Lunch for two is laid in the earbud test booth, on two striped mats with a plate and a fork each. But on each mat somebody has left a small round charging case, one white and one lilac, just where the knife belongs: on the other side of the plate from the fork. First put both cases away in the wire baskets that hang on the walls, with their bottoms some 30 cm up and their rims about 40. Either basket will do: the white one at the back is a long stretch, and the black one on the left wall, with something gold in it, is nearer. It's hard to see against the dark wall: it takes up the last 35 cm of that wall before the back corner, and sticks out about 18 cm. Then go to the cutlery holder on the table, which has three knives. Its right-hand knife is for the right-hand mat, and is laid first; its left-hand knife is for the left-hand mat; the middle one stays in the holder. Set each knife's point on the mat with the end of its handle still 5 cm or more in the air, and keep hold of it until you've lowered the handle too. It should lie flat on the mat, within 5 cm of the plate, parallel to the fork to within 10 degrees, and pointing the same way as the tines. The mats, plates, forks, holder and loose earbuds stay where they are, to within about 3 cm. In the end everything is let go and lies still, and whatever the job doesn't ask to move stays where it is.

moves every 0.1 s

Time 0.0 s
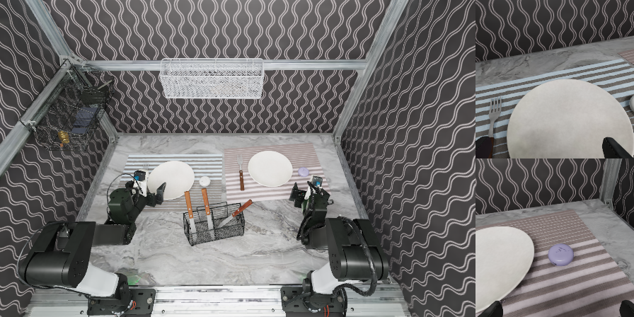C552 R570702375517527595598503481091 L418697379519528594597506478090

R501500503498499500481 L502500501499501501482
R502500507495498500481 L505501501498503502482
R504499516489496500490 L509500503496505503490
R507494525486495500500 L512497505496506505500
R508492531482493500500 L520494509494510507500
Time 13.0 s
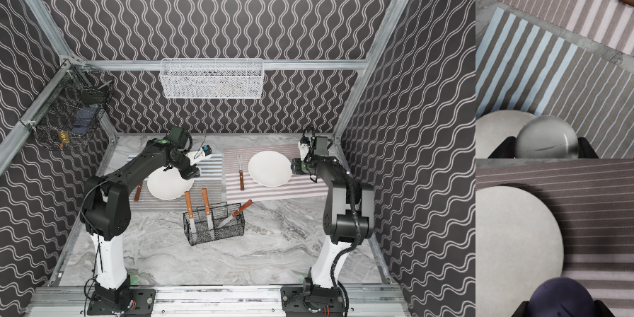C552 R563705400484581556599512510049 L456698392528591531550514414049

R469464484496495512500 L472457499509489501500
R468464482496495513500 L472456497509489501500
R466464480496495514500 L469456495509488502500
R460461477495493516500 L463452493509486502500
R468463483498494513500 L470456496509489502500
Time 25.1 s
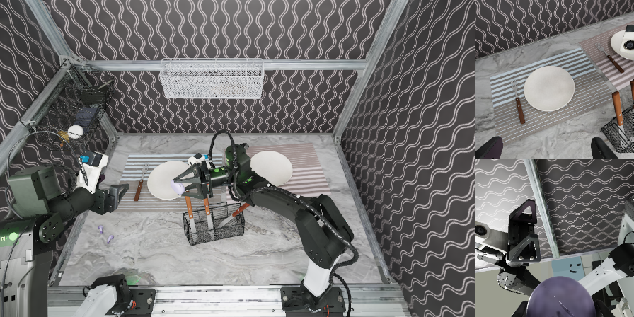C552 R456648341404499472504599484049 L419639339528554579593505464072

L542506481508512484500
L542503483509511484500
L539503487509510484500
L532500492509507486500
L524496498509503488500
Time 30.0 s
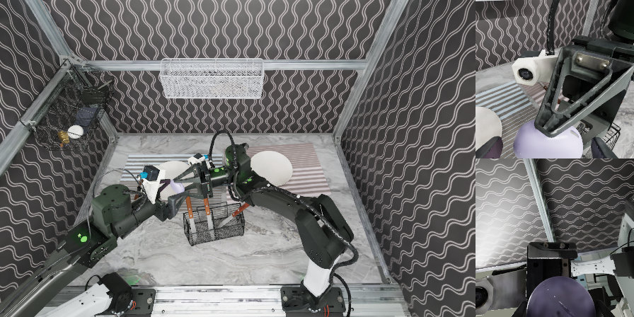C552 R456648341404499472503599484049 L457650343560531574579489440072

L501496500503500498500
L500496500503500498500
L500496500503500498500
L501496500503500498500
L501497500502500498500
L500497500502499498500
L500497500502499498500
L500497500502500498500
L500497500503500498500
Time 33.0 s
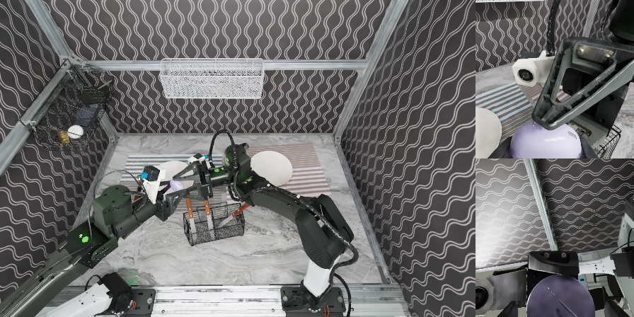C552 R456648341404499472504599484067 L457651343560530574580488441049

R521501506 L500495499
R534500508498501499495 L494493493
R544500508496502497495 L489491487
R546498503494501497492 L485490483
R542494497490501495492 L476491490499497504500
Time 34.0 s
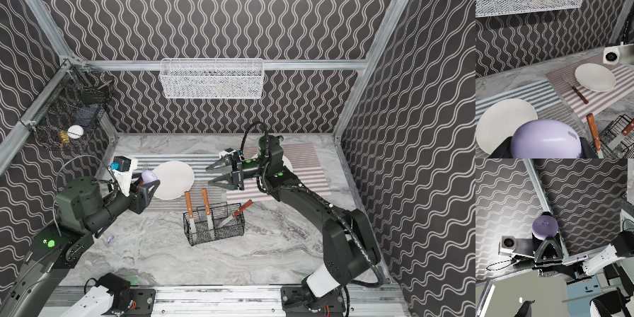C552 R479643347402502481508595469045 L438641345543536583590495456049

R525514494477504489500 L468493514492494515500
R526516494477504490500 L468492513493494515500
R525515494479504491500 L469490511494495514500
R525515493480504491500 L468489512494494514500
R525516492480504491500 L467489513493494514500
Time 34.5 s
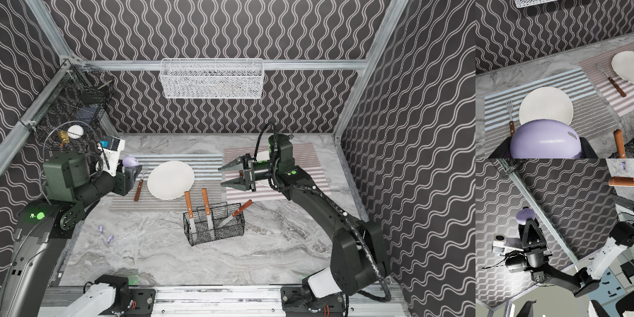C552 R488647348401509487514584448043 L424637354524549584595506469049

R525515492480504491500 L468489513493493514500
R525513492481504492500 L466488513493492514500
R526511491482504492500 L464487512493491514500
R525511490482503493500 L463488513493491514500
R525511489482503493500 L462489514493490515500
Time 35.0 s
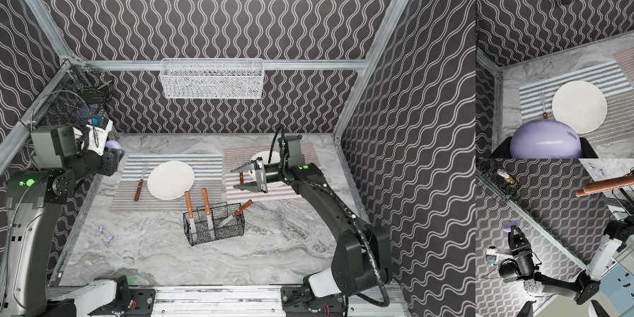C552 R497651350402517493517571432043 L410631363506557582596518481049

R525514489481504493500 L462490514492490515500
R524516489480504493500 L462489513493490515500
R524520490478504492500 L460488513493489514500
R523522491478504492500 L460489513492489514500
R523523490478504492500 L460489513492489514500
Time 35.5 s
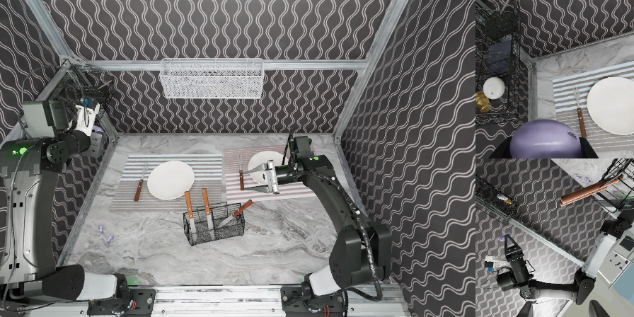C552 R506655350403524497517557420043 L396625372485561577594533493049

R523523488478504492500 L460492515492489514500
R523522488478504493500 L460496516492490513500
R523521488478504493500 L459497518493491513500
R516516487482503495500 L470499511494493510500
R516517486482503495500 L472501513496495508500
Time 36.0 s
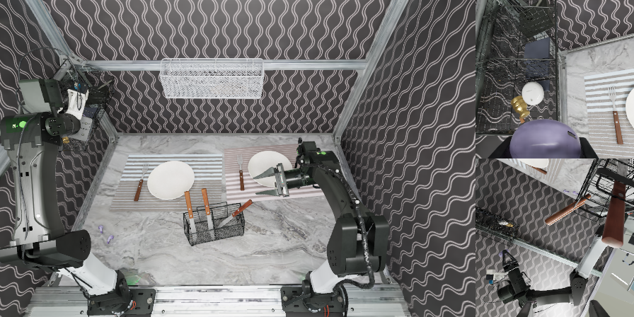C552 R514662350405532498516542411043 L382623382468562571589545501049

R517519485481503495500 L472501516497496507500
R521524486478504495500 L466499523499496508500
R516521486480503496500 L474500519498498507500
R514522484478503496500 L476504521499499506500
R513524481475503496500 L475503524500499506500
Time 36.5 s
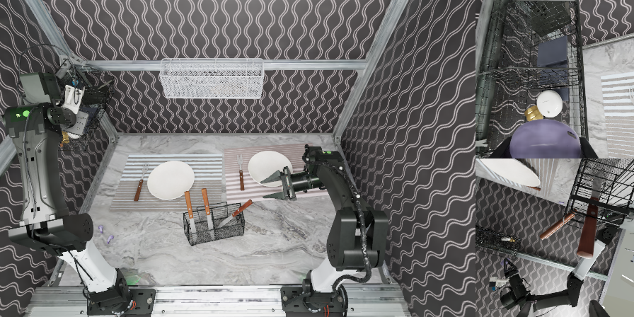C552 R520667350408538499514530406043 L372626390461563568586550503049

R513525482474503497500 L475501523501499506500
R506524481472503498500 L473506527501499505500
R499518481472502500500 L475511526500499505500
R495512481474501501500 L480508521500499504500
R493509482475501502500 L483508517500499503500
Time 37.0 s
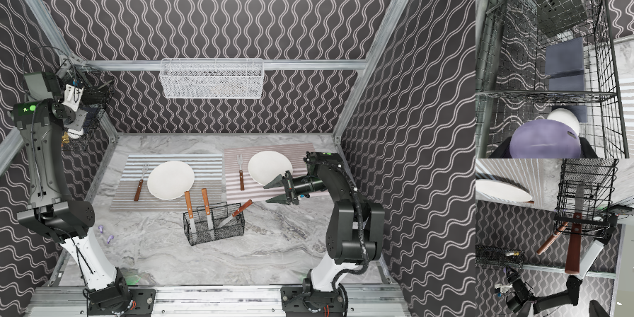C552 R523674350409540495511514402043 L364633399458563565585553503049

R491508482475501502500 L486507513500500502500
R492505482477501502500 L489503508
R494504482480501502500 L491505507499500501500
R496503483482501502500 L494508506498500499500
R496503483484501502500 L495511505497500499500
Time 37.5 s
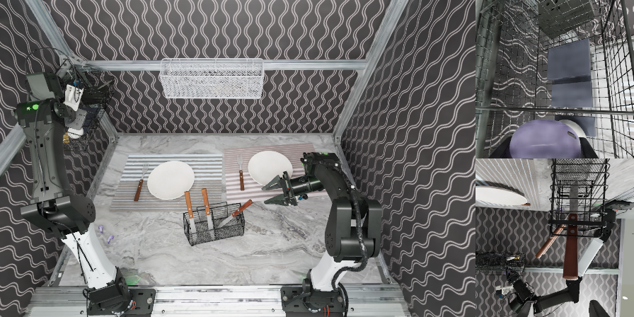C552 R522675349409540493511507401043 L361635403458563565584553503049

R496503483484501502500 L497510501496500499500
R496503484484501502500 L498510498496501498500
R497502484485500502500 L498510498496501498500
R497502485486500502500 L498512498495501498500
R497502485486500502500 L498514499495500497500
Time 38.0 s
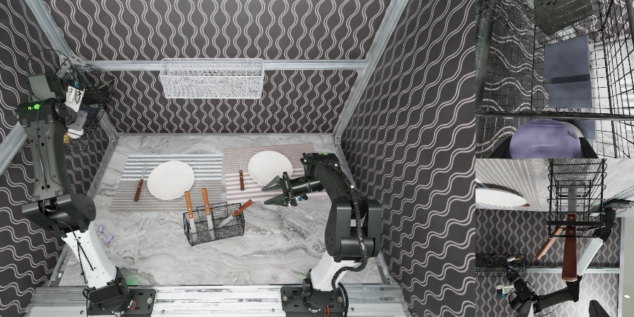C552 R521675349409540492511505401043 L360638403458566563585552502049

R497501485486500502500 L498514499495501497500
R497501485486500502500 L499510498496501498500
R497501485486500502500 L499506499497501499500
R497501485486500502500 L500504499
R497501485487500502500 L500504499
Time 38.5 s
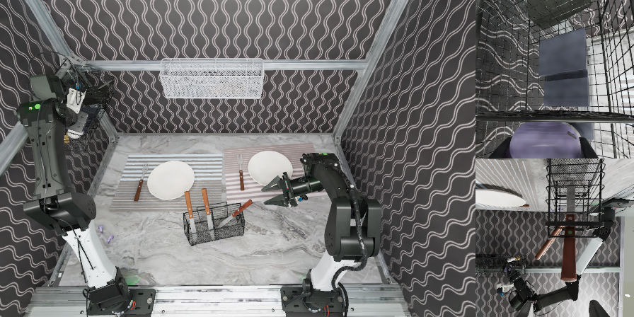C552 R521675348409540491511503401043 L360640403459568561586551501049

R497501485488500502500 L500504499
R497500488490500502500 L500504499
R498499490491501502500 L500504499
R498498491492501502500 L500504499
R498499491492501502500 L500504499
R498498491492501502500 L500504499
R498498491492501502500 L500504499
R498498492493501502500 L500504499
R498498492493501502500 L500504499
R498498492493501502500 L500504499
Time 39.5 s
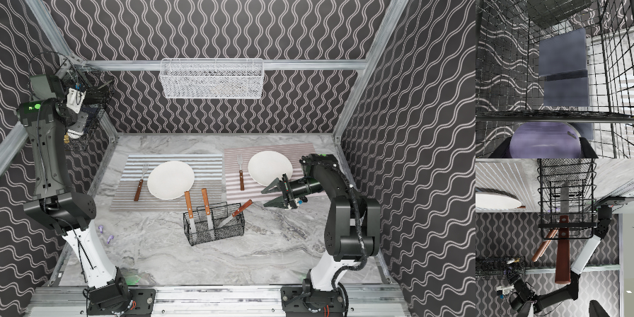C552 R521676347409540490511500401043 L360640403459568561586551501049

R498498492493501502500 L500504499
R498497492493501502500 L500504499
R498497493493501502500 L500504499
R498496495495500502500 L500504499
R499496496496500502500 L500504499
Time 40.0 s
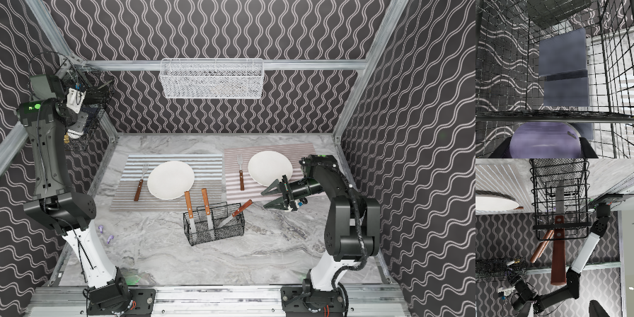C552 R521676346409539488511496401043 L360640403459568561586551501049

R499496496497500502500 L500504499
R499497497 L500504499
R499497498 L500504499
R499497499 L500504499
R499497499 L500504499
R499497498 L500504499
R499497499 L500504499
R499498499 L500503499
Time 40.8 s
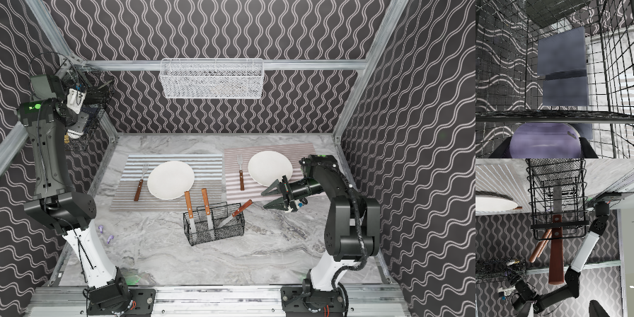C552 R521676345409539488511494401043 L360641403460568561586551500049

R499497499 L500502499
R499497499
R499497499
R499498499
R499498499 L499501499500500499514
R499498499 L499501499500500499510
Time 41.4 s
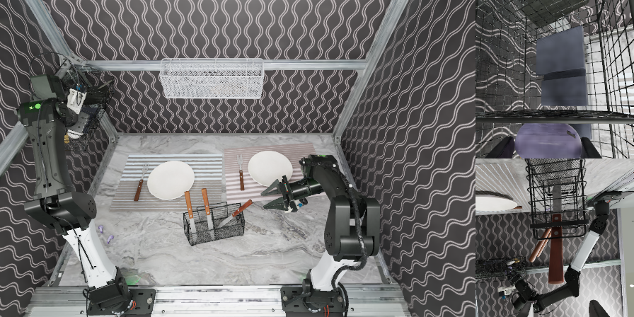C552 R521676345408538488511494401043 L360641403460569561586551499057

R499498499 L499501499500500500505
R499498499
R499498499
R499498499
hold
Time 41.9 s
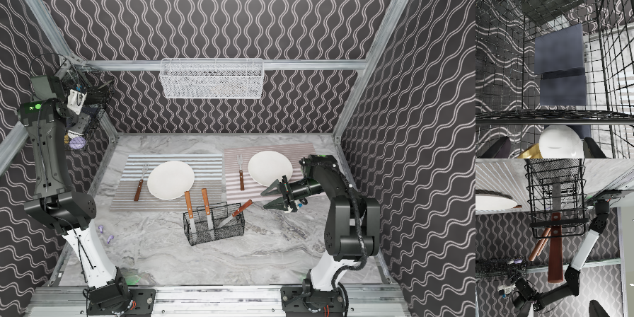C552 R521676345408537488511494401043 L360642403460569560586550499059

R494501499 L500487498503500502500
R489504500 L501475497507500504500
R485507501500499500500 L505460494511500506500
R484507503 L508448490514500508500
R486505505 L516445479513500506500
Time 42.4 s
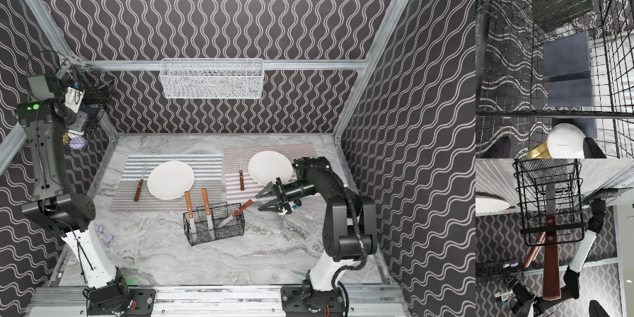C552 R516678344408537484514490401043 L360636402458565564585553502059

R487504505503501500500 L522447471511500504500
R489502505504501501500 L526457469509501502500
R490500505504501501500 L529470467505501499500
R490500504504502501500 L529481465502500497500
R490500504504502500500 L529486466502500496500
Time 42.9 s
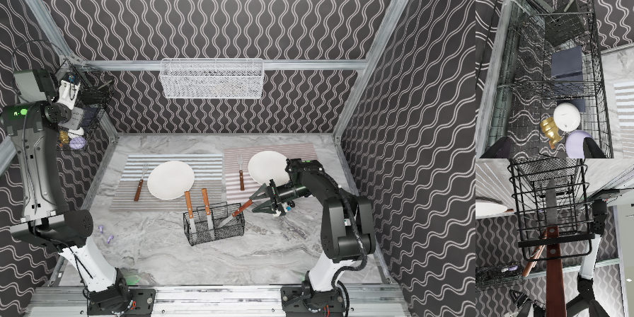C552 R511681344408536482514489402043 L370622392459558571584555504059

R493498504505502500500 L521493473500499496500
R494497505505502501500 L519495474500498496500
R495498504505502501500 L517496477500498496500
R494498503505501501500 L518499476499499496500
R494497503505501501500 L516497476499499496500
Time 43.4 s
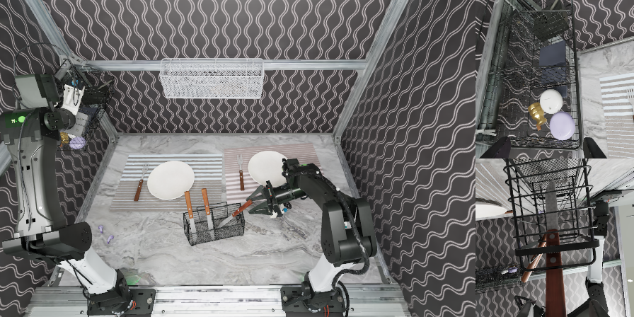C552 R508682344408536483514489402043 L377621384463559571586552502059

R495496504505501501500 L513496479500498496500
R495497503505502501500 L511497482500498497500
R495497503505501501500 L510500485499498497500
R495496503505501501500 L509500485499498497500
R495496504505501501500 L508499486499498498500
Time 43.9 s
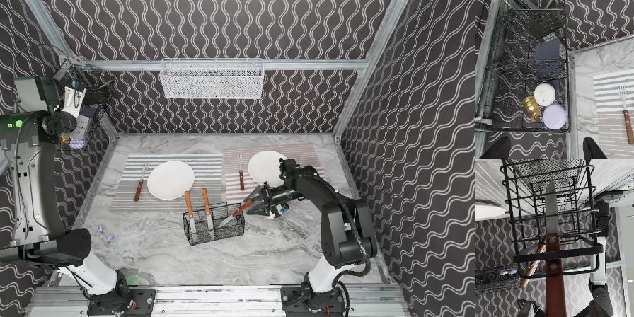C552 R507683343409537483514489402043 L381620380464560572587549502059

R495496504505502501500 L508498485
R495497503505502501500 L508498485499499498500
R497495504505501501500 L506499487
R498494505506501501500 L504499490
R499494505506501501500 L503500492
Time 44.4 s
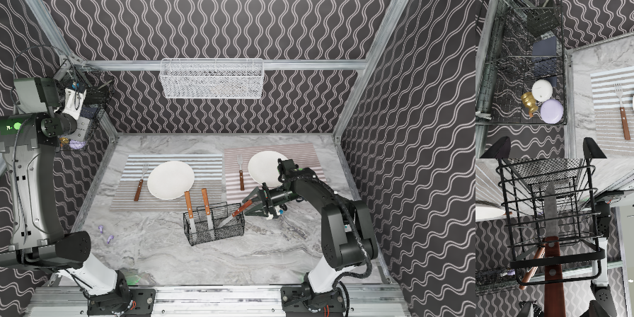C552 R505684343408537483514488402043 L382620378465561571587549501059

R499494505505501501500 L503500492
R499494505505501501500 L503499493
R500494504505501501500 L503499493
R499494504505501501500 L503499493
R499494504505501501500 L503499493
R500494504505501501500 L503499493
R500494504505501501500 L503499493
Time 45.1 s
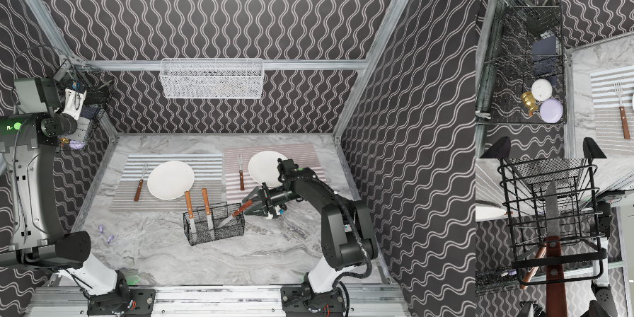C552 R505684343408536483513488402043 L382620378465561571587549501059

R500494504505501501500 L503499493
R500494504505501501500 L503499493
R500494504505501501500 L503499493
R500494504505501501500 L503499493
R500494503505501501500 L502498494
R500496503504501500500 L501499495
R500499502 L500500498
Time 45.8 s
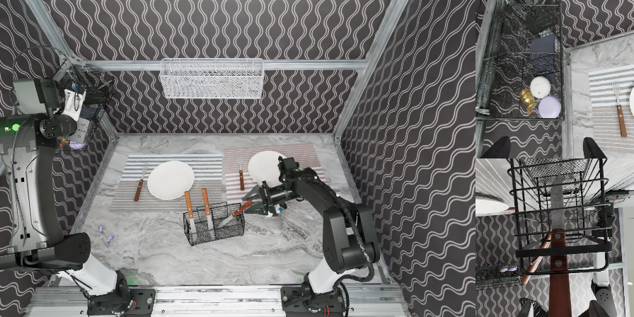C552 R505682344408536485513493401043 L383620377465561571588548502059

hold
hold
hold
hold
hold
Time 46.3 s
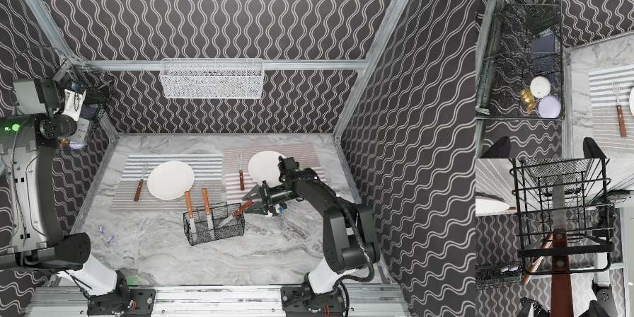C552 R505682344408536486513493401043 L383620376465561571588548502059

hold
hold
R500500500500500500495
R500500500500500500495
R501500500500500500490
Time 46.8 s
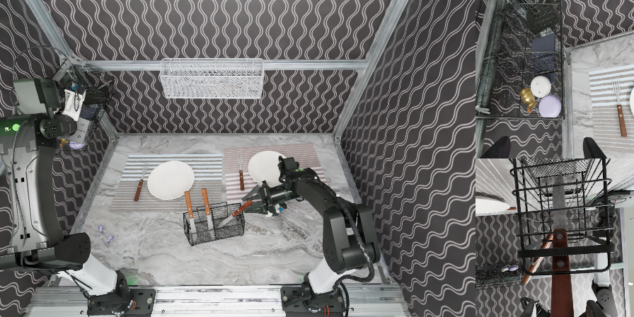C552 R505682344408536486513493401037 L383620376465561571588548502059

R500500500500500500490
R500500499500500500490
R501501500500500500490
R501500500500500500490
R500500500500500500490
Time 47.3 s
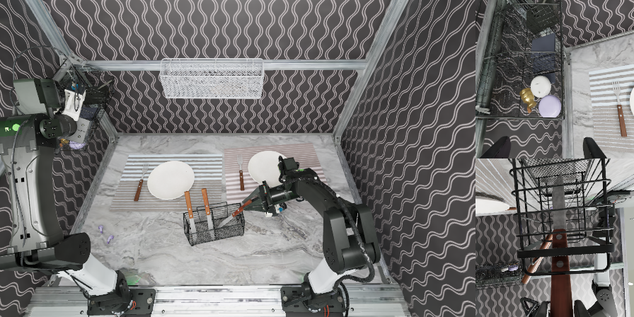C552 R505682344408536486513493401018 L383620376465561571588548502059

R500500500500500500490
R500500500500500500492
R500500500500500500495
R500500500500500500495
R502490500501500496505 L502501499500501501495
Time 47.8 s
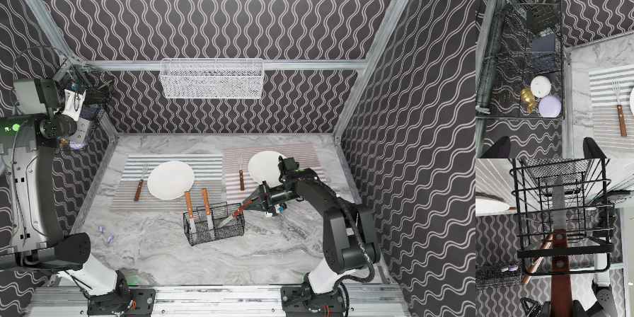C552 R505682344408536486512493401016 L383620376465561571588548502058

R503480500502500492500 L505502498499502502495
R504467500503500488500 L506503497499504504490
R505458500505500486500 L506501498499505505490
R507457494504502489500 L504500499499505506492
R510460488503503491500 L504497501500505506500
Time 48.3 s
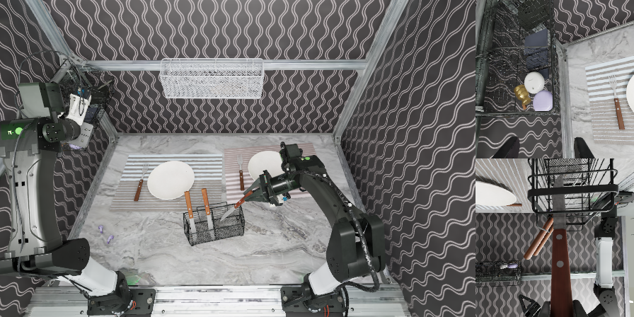C552 R506668345412546490511500401016 L386622374466563570587550497044

R510466485502504494500 L503499502500504505500
R510463486503504496500 L506500501500506507500
R510460488505505497500 L508501500499508508500
R510457488506505498500 L510501499499510510500
R509468492505505499500 L507498500500508508500
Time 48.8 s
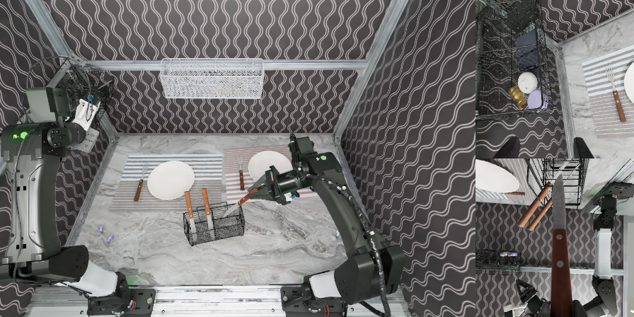C552 R508653338413548497508508401016 L389624373468564570583555488044

R508467495508504497500 L510501499499510511500
R507465499512504495500 L514504498498513513500
R506467502512503495500 L514505499497512513500
R503471505516502493500 L516504498497514514500
R501478508518500490500 L518505497497516516500
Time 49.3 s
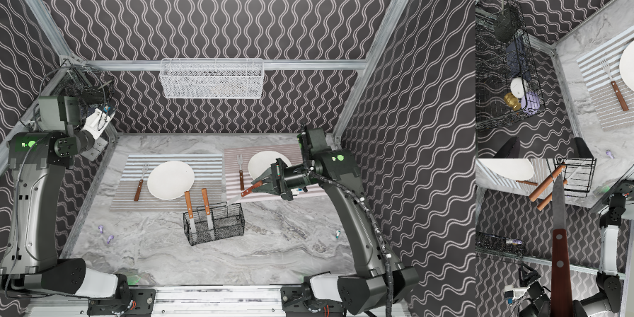C552 R510640337414551506506522403016 L396627370471564571573563473044

R501484516521498487500 L521510495495518518500
R503488522524497485500 L523510493494519519500
R510500531524496484500 L522508494495520520500
R514508535524494482500 L522510495494520520500
R521514540524493481500 L521511494494519520500
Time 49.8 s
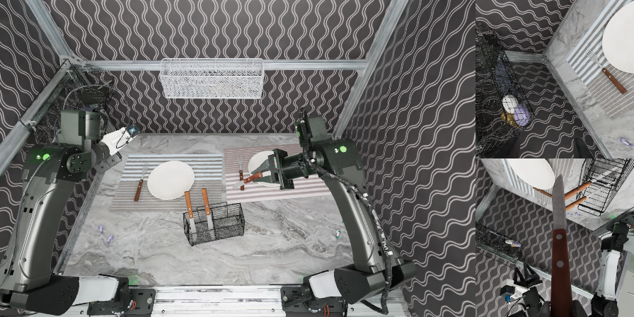C552 R511637343422560516516544412017 L407633365476566572548572450044

R526516543525492481500 L522511495494519520500
R530518545524491481500 L521512495494518519500
R531519543523490481500 L519511495494517518500
R525515536520491484500 L513509496495513515500
R526516534520490484500 L513509495495513515500
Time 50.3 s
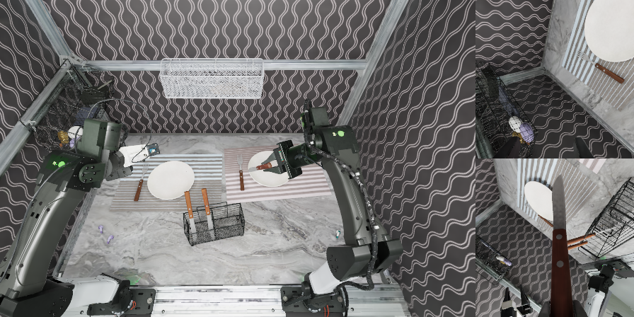C552 R520644356432570523533557425017 L416637362479567572521574437044

R528516535520490484500 L515511494494514516500
R525514533518491486500 L513511494494512514500
R528516535519491485500 L514514492493513515500
R529516537522489483500 L515516491492514516500
R525513533520491486500 L512514492493512514500
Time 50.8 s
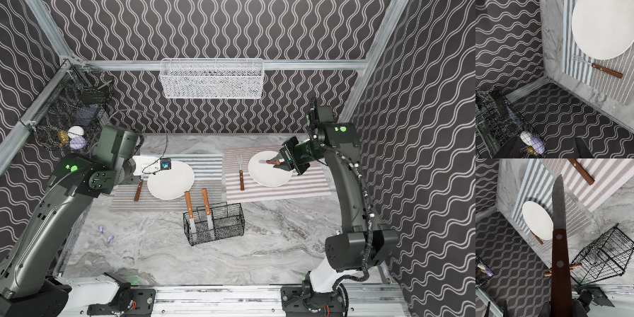C552 R528650364440574528549563439017 L424640360482568571497572431044

R528518533520491484500 L513515491493513515500
R530523533520490483500 L514516490492514517500
R536526533522488481500 L520520488490517520500
R538525532524487480500 L521520488490518521500
R538525530524486479500 L520523489489518522500
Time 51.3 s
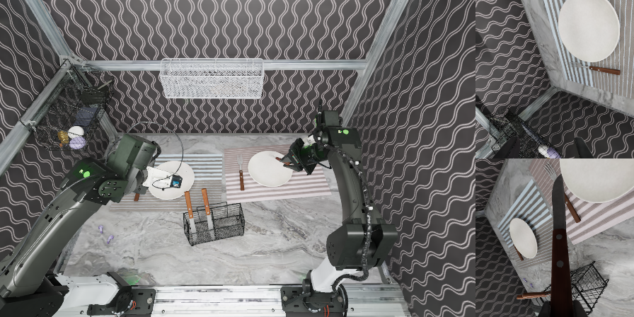C552 R539660371448578535565563457017 L433643355486570570471565430044

R538524528525486478500 L520526490488518523500
R539521529525486476500 L520527491488518523500
R540519530525486475500 L520526490488518524500
R530508527521489480500 L512521493491513519500
R530510528519490479500 L511520493491512518500
